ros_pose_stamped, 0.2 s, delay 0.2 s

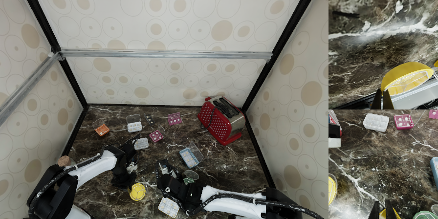R 199 -18 115, 64 34 -69, 48 -88 1, 10. L 158 152 56, -30 -22 -93, -17 -94 28, 3. Camera -89 -8 900, 67 0 -74, 2 -100 1
right_pose: {position: {x: 0.1987, y: -0.0176, z: 0.1151}, orientation: {x: -0.889, y: -0.229, z: -0.385, w: 0.093}}
right_gripper: {position: 0.0105}
left_pose: {position: {x: 0.1582, y: 0.1521, z: 0.0560}, orientation: {x: 0.976, y: -0.104, z: -0.138, w: 0.129}}
left_gripper: {position: 0.0030}

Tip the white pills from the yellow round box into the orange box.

right_pose: {position: {x: 0.1987, y: -0.0176, z: 0.1149}, orientation: {x: -0.889, y: -0.230, z: -0.385, w: 0.093}}
left_pose: {position: {x: 0.1400, y: 0.1554, z: 0.0356}, orientation: {x: 0.971, y: -0.089, z: -0.186, w: 0.120}}
left_gripper: {position: 0.0000}
